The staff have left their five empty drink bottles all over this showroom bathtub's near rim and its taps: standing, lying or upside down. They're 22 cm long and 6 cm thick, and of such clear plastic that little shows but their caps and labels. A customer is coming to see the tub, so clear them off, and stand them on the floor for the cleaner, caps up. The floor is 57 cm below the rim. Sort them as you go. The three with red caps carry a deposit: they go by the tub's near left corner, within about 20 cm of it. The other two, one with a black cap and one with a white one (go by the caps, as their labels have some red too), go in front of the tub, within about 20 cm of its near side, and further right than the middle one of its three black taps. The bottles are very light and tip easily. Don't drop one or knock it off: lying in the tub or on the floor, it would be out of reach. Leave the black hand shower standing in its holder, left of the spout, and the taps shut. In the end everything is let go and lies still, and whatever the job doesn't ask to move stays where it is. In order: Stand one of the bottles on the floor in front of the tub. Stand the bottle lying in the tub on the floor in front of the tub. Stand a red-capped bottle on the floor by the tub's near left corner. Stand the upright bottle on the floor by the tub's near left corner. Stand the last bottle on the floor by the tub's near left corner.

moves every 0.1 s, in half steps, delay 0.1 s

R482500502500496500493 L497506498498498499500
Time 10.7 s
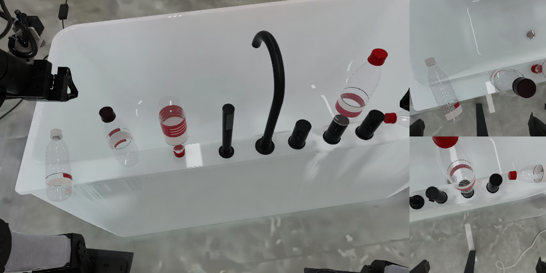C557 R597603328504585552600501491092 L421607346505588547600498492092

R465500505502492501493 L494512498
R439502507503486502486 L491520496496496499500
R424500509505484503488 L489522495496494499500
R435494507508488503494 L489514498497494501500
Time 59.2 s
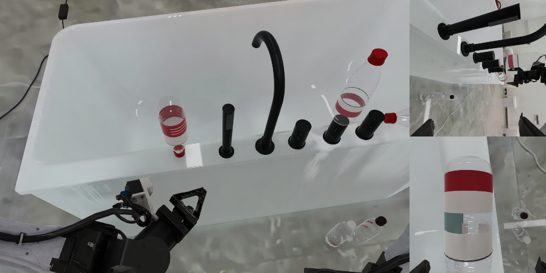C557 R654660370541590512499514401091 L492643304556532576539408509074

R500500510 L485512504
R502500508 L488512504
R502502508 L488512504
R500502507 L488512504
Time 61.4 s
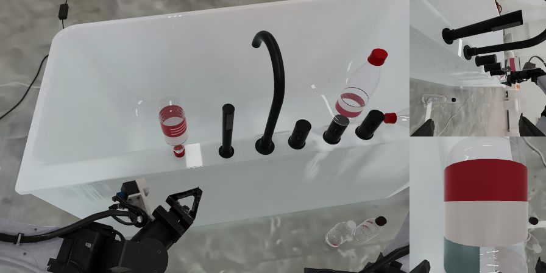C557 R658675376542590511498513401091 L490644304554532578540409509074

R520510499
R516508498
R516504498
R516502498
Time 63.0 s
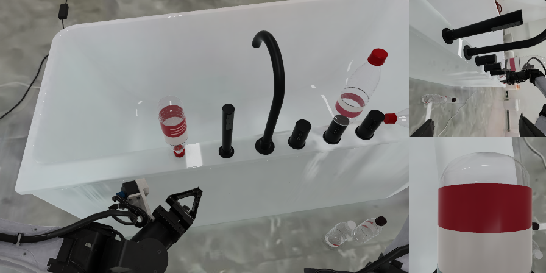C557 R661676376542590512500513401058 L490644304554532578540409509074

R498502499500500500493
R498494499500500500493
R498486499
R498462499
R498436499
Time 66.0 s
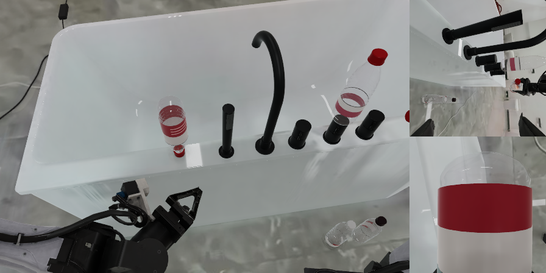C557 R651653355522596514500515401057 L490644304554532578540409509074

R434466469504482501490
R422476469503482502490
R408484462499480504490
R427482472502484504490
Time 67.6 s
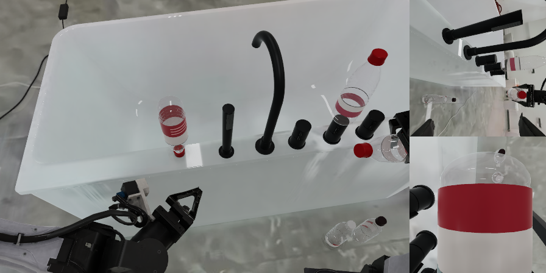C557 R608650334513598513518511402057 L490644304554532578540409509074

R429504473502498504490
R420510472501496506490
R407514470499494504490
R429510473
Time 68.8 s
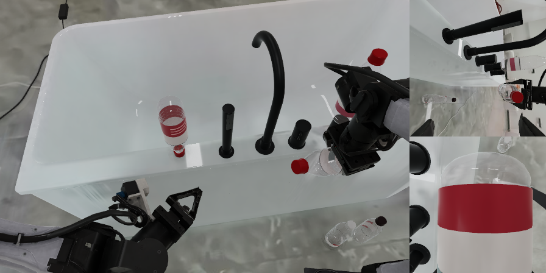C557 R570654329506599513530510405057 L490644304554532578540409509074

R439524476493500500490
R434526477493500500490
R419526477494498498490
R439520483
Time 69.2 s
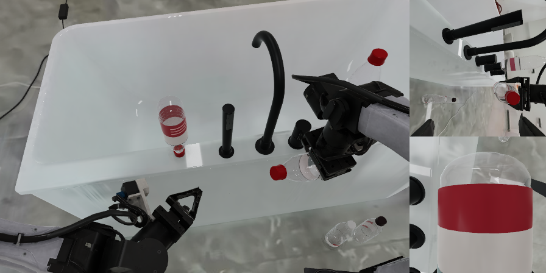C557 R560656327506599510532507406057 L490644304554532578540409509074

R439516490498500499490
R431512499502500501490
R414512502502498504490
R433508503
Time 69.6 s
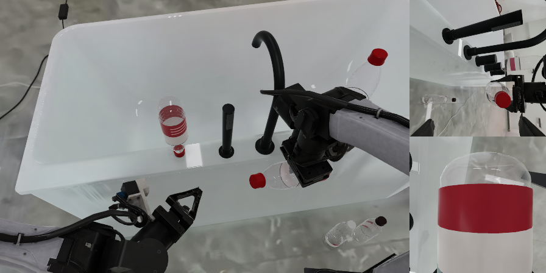C557 R547660325506600506535504406057 L490644304554532578540409509074

R432506504504498505490
R426506505504496505490
R422506505504494505490
R431506502504494505490
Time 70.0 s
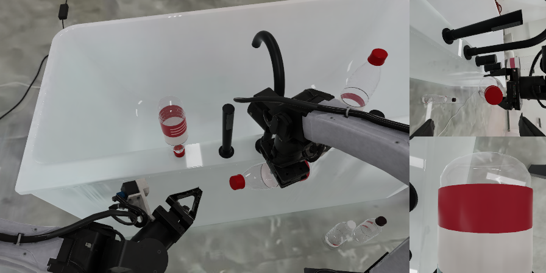C557 R536662326506600507537504407057 L490644304554532578540409509074

R453502502504498505490
R459500504504496505490
R461500505504496505490
R461500505504494505490
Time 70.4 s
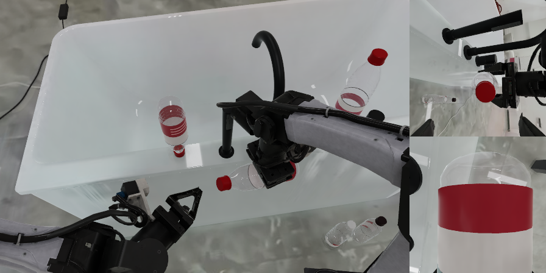C557 R531663327505600508538506407057 L490644304554532578540409509074

R464500502502494504490
R467500502502494504490
R468500500502492504490
R471500500502492504490
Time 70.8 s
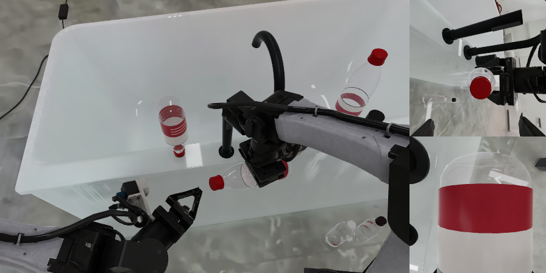C557 R527663327504600508540506408057 L490644304554532578540409509074

R470498501502494504490
R473498501502494504490
R479498498502494504490
R485498497
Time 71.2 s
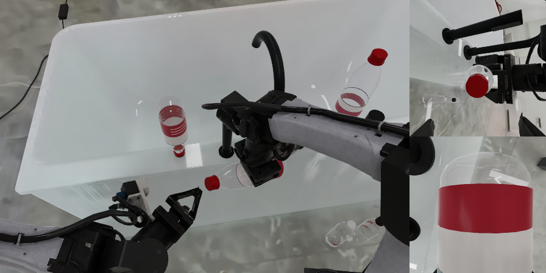C557 R525664328504600509541507409057 L490644304554532578540409509074

R487498498
R488498497
R486498495
R489498495
R493498496
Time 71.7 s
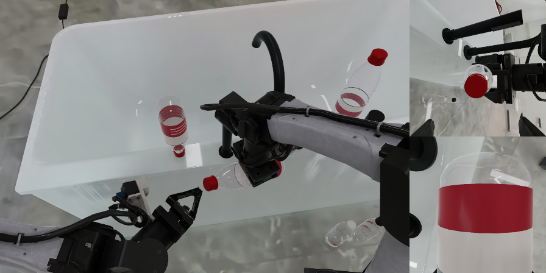C557 R523664328503599510542508409057 L490644304554532578540409509074

hold
hold
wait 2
L509506511
L517510521
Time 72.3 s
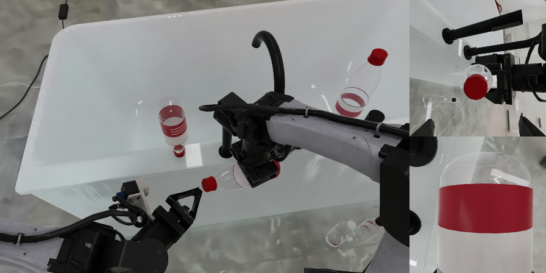C557 R523664328502600510542508410057 L491644304555531578539408509074

L526520530499502502500
L528530534500504507500
L531532533500508507500
L530532527499508509500
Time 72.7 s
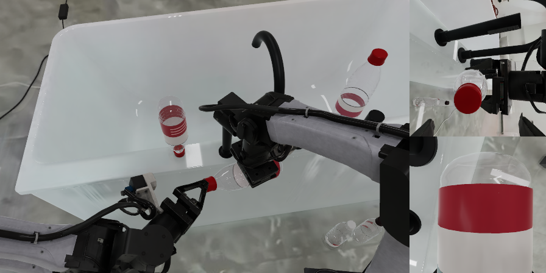C557 R523664328502600510542508410057 L494645309554529579535407510074

L523530520499508509500
L520524516500508507500
L518518517499506504500
L514518515498506506500
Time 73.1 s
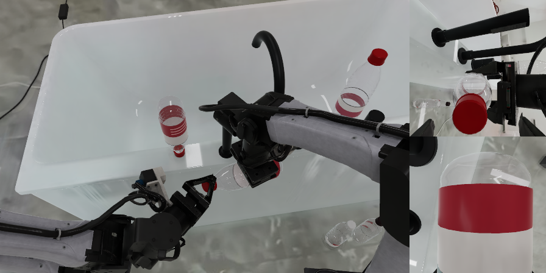C557 R523664328502600510542508410057 L498647313555529578537407509074

L513516513498504506500
L514510512
L516508516
L515504513
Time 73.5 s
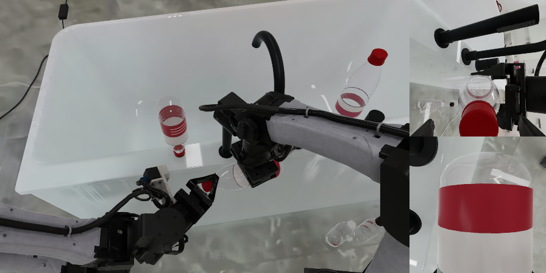C557 R523663328502600510542508410057 L499650315555531577539409509074

L513502509
L513498509
L512494508
L510494507
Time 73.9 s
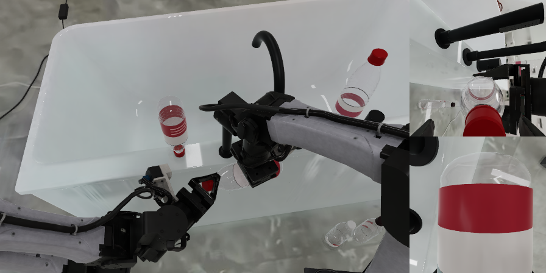C557 R523663328502599510542508410057 L500651316555532577540409509074

L511494505499502497493
L510494507499502497493
L509494504499502497486
L508492503499502497486
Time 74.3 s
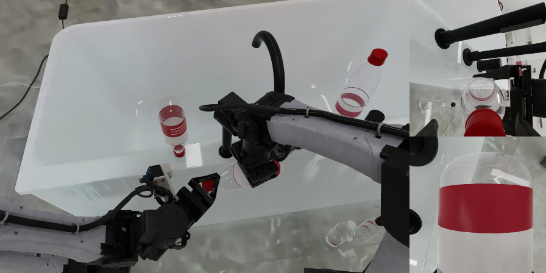C557 R523663328502600510542508410057 L500651316555532577540409509065

L509492501499500497486
L506494502499500497486
L502496501499500497486
L500498500500500500486
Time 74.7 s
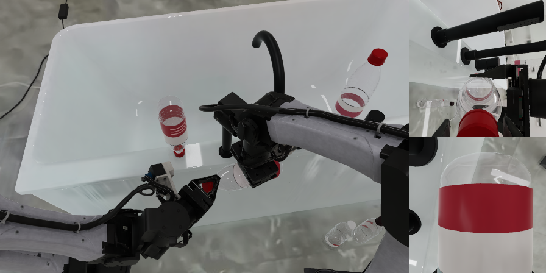C557 R523663328502600510542508410057 L501650316556531576539408509041

L497500501500500500486
L497500501500498500486
L497500501500498500493
L497500501500498500493
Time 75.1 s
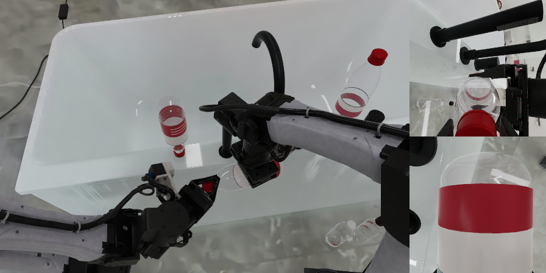C557 R523663328502600510542508410057 L501650316557531576539408509039

L497500501500498500493
hold
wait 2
R502500501500502500535
R502500501500500500535
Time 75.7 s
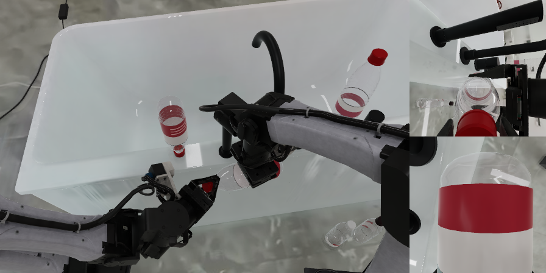C557 R523663328502600510543508410064 L501650316556532576539408509039

R502500501500502500520
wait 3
R500482500
R499462497
R496434499
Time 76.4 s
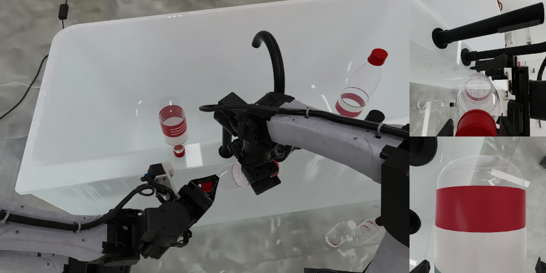C557 R523663327503600509543507410091 L501651317555532577540409509039

R487408505507500504500
R484418509508500506500
R505430513518494498500
R530444516525490488500
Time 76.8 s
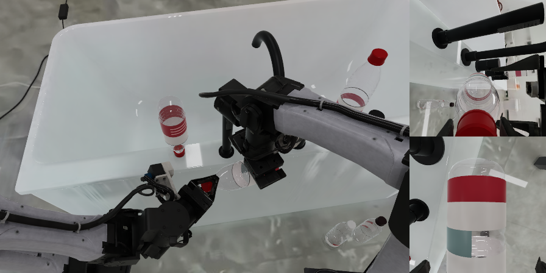C557 R523651326502599510543508410091 L501651317555532577540409509039

R550456522535484478500 L494500501496506502490
R565470525539480471500 L489500502491510503490
R572490522536480464500 L478504500483520508490
R571500524535480463500 L476510496478528511490
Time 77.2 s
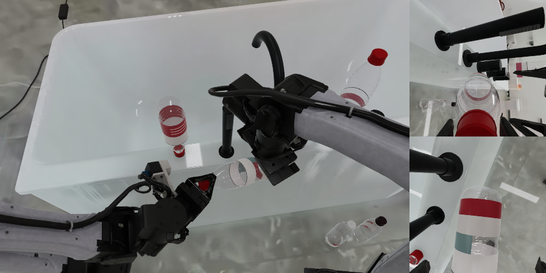C557 R530646328508596526549519415091 L498650318555535576542410511039

R566500523532482464500 L467514492472536513490
R563496521529482464500 L463518487469544517490
R556494521525484466500 L456518482467548516490
R553494519522486467500 L456512480468552515490
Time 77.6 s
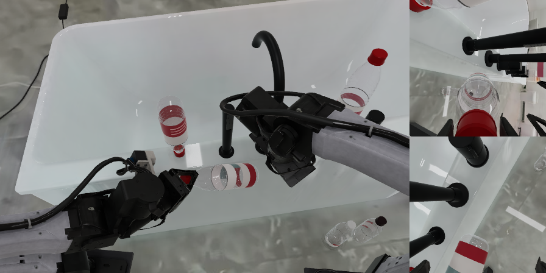C557 R539646330517589542558525423091 L487654320555552565553418521039

R539496514515492474500 L485498475479546505490
R534498514513494477500 L485494475483544503490
R532498517515494478500 L469500479483542508490
R533498512513494480500 L460500485487536508490
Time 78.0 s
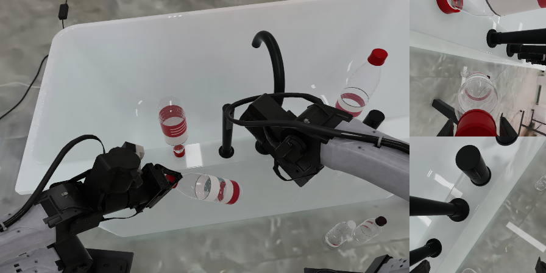C557 R544646332523583552565527429091 L475657320556568547565428527039

R533496512512494479500 L461496486491536506490
R533496512512494479500 L456500487493536507490
R533498512512496479500 L456502490496532507490
R534500514512496479500 L453504490497530505490
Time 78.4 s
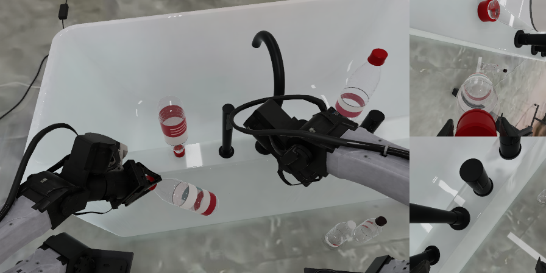C557 R546646333525578557568528432091 L464659320554575538571435528039

R538498516513496477500 L449508490496528507490
R536498515512496479500 L457508492498526506490
R537498513513498477500 L457506495501526503490
R539498514513498477500 L448508494499524504490
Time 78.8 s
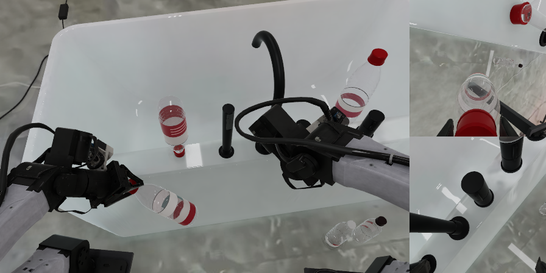C557 R550646335527572564572529437091 L452663319549582529578444528039

R535498512510498478500 L458508494501522503490
R536498515509498477500 L456506494503524499490
R535498516511498476500 L447508493501520498490
R534500514510498478500 L457506495504518498490
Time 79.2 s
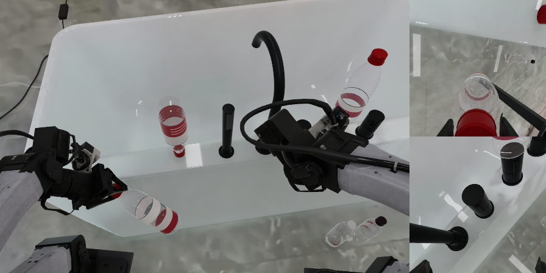C557 R552646337530566569574529440091 L442666317546586523581449528039

R535500512509498477500 L456508497508520496490
R536498515510498475500 L446508497509516494490
R533498512509500477500 L451508498507514493490
R534500511507500476500 L448510498513514495490
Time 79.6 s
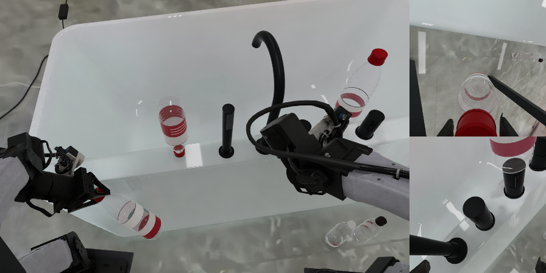C557 R555646339532560574577529443091 L431668316545587521582450528039

R533500512507500478500 L442512497516510494490
R534500511507500478500 L436516495516508494490
R532500510506500477500 L434518494518508495490
R532500510506500477500 L432520493520506499490
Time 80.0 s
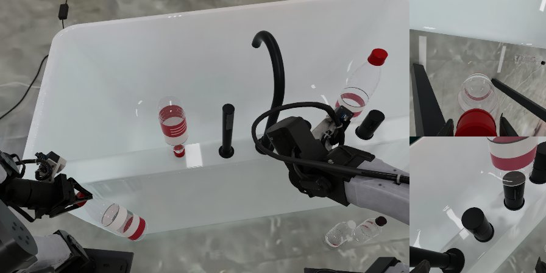C557 R558646342534552578580528446091 L417672315546585526581448526039

R532502510506502477500 L429522491521506502490
R527502506502502479500 L448516494516506501490
R525502505501502481500 L446518495517506504490
R526500508502502482500 L440520493517504504490
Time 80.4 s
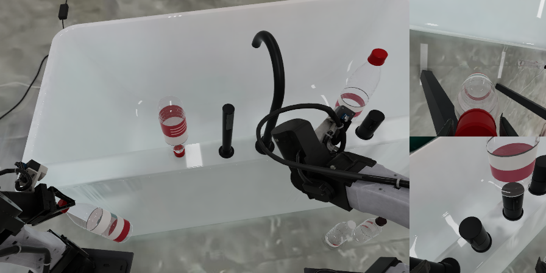C557 R560646343536547580582525448091 L407675312544584532582448524039

R529502507503502481500 L427526489517502504490
R525502505502502482500 L450520492513504502490
R524504504501502481500 L450522492512504503490
R525502505502504482500 L443526491512502503490
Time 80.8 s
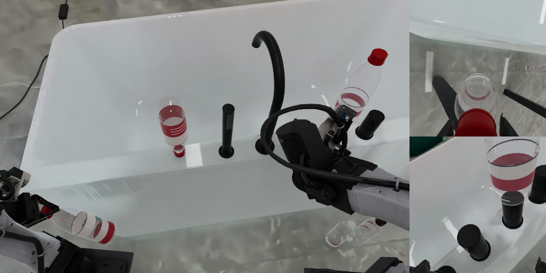C557 R562646345537543582583524450091 L397679310541584536584450523039

R527502506502504482500 L429532488513500506490
R524504504500504483500 L450524492511502502490
R524504504500504483500 L451528493509504504490
R524504504500504483500 L444534493509504504490
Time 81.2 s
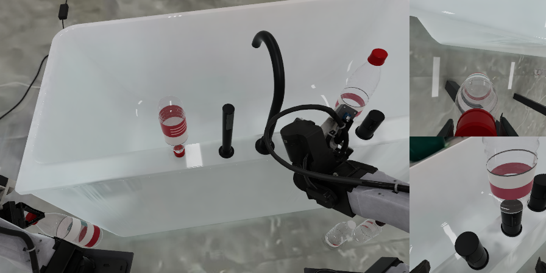C557 R564645346538538584584523451091 L386683308536585539586453521039

R527506504501504481500 L434542491509502504490
R523508501500504483500 L454532493509502501490
R523508501498504482500 L459538496508504503490
R522508503500504483500 L454546500509506504490
